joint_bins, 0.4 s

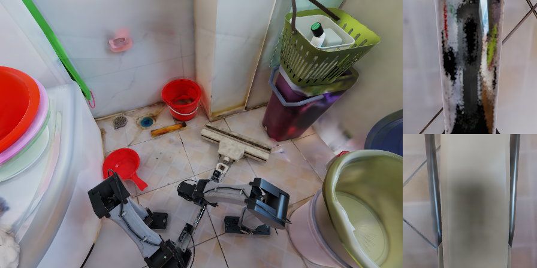R joints 70 83 43 -53 26 94, 130 -66 43, 38 -21 -90, -40 -92 4, 31. L joints -135 77 37 -42 -16 -112, -119 35 37, 10 -30 -95, -39 -89 24, 19. Camera -133 -32 957, 55 3 -84, 5 -100 0

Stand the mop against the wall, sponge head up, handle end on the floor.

129 128 128 128 128 130 0 127 128 128 128 128 128 0
